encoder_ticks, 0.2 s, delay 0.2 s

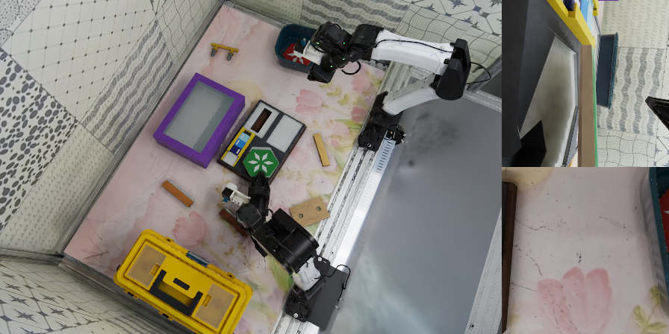R joints 2 66 56 -55 1 2, 270 -296 165, 41 0 -91, 0 -100 0, 28. L joints -21 109 19 71 47 -75, 278 66 72, 34 -92 -21, 9 -19 98, 8. Camera 158 376 1189, 14 -28 -95, -89 -45 0
2069,2796,2689,1419,2064,2067,28,1804,3287,2263,2858,2579,1192,8

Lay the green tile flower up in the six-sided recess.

2069,2796,2689,1419,2064,2067,29,1793,3343,2275,2906,2566,1187,0
